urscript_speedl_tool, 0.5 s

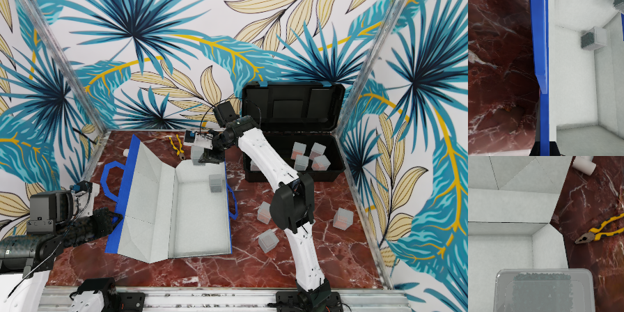R -107 673 540, -66 74 15, -1 -21 98, 50. L -315 639 286, 34 73 60, 88 -47 7, 5. Camera 884, 1 78 62, 100 -1 0

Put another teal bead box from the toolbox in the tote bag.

speedl(in_tool([0.024, -0.045, 0.090, 0.14, -0.03, -0.03]), a=5) # right
rq_move(147) # right
speedl(in_tool([0.000, 0.000, 0.000, 0.00, 0.00, 0.00]), a=5) # left
rq_move(255) # left
